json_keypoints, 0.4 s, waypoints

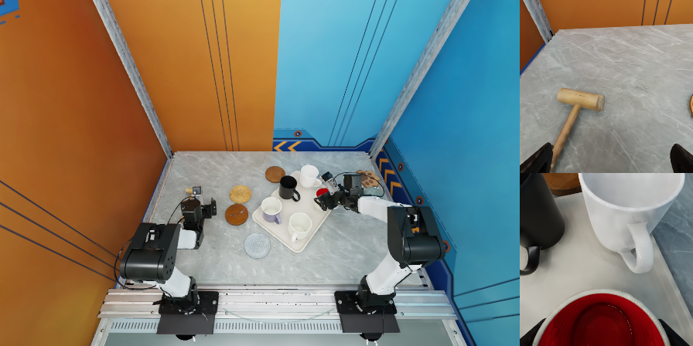R 412 -227 70, 59 39 -71, 55 -84 0, 83. L 378 319 84, 91 13 -40, 10 -99 -9, 93. Camera -129 57 883, 64 0 -77, 0 -100 0
{"right": {"points": [341.4, -273.0, 155.0, 383.6, -183.6, 69.7, 440.2, -269.9, 69.6]}, "left": {"points": [269.2, 303.3, 132.1, 384.0, 263.2, 79.0, 372.2, 375.1, 89.4]}}

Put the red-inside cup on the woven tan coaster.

{"right": {"points": [333.7, -269.9, 191.2, 387.4, -198.5, 105.2, 421.0, -251.0, 105.2]}}
